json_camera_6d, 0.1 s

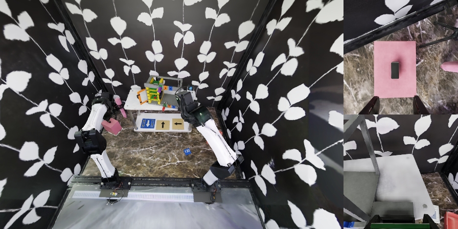R 98 -76 678, 15 -41 90, 98 15 -10, 49. L -493 22 885, -41 39 83, 43 -72 55, 39. Camera 908, 2 -64 -77
{"right": {"position": [0.098, -0.076, 0.678], "rotation": [0.095, -0.899, -0.428, 0.984, 0.151, -0.098], "gripper": 0.049}, "left": {"position": [-0.493, 0.022, 0.885], "rotation": [-0.804, -0.581, -0.129, 0.430, -0.717, 0.549], "gripper": 0.039}}

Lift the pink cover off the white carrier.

{"right": {"position": [0.098, -0.076, 0.678], "rotation": [0.096, -0.898, -0.429, 0.984, 0.152, -0.098], "gripper": 0.007}, "left": {"position": [-0.498, 0.025, 0.895], "rotation": [-0.791, -0.598, -0.130, 0.431, -0.694, 0.577], "gripper": 0.038}}
